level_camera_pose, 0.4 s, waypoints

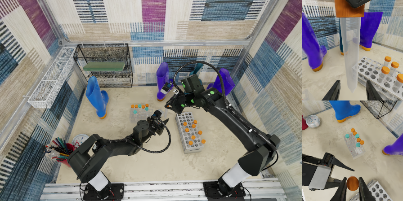R 79 603 453, -62 71 35, 49 0 87, 20. L 68 710 443, 70 11 71, 71 0 -70, 39. Camera 889, -1 78 62, 100 1 0
R520651363438571535549500587020 L517677361570511571571500430039

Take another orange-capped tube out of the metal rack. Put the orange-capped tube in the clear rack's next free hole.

R520651363438570534549500587013 L518671362569503572572501431040
